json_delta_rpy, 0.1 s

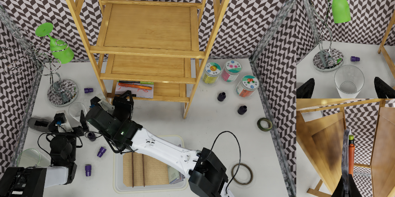R 402 66 241, 94 -22 -27, 25 -11 96, 7. L 375 316 125, 98 14 -14, 14 -99 2, 95. Camera 15 -3 941, 47 0 -88, -2 -100 -1

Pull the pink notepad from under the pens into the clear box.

{"right": {"position": {"x": -0.3, "y": -1.6, "z": 1.2}, "rotation": {"roll": -0.4, "pitch": 1.9, "yaw": 0.1}, "grip": 0.04}}
